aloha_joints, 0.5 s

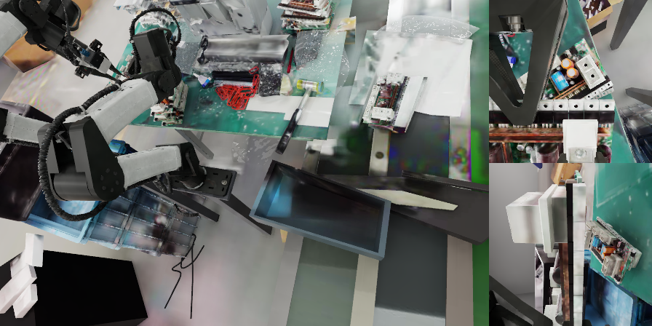R joints 11 57 26 -2 -57 53, 226 30 180, 30 91 -30, 4 -33 -94, 7. L joints 0 74 70 -85 27 110, 197 79 195, 0 -45 -90, -94 30 -15, 15. Camera -169 -576 668, 31 39 -87, 26 -91 -32
[-0.002, 1.295, 1.215, -1.490, 0.464, 1.914, 0.16, 0.188, 0.994, 0.451, -0.036, -0.992, 0.929, 0.07]

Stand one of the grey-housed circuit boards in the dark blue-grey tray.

[-0.001, 1.294, 1.209, -1.486, 0.464, 1.910, 0.00, 0.185, 1.009, 0.456, -0.017, -0.969, 0.940, 0.00]
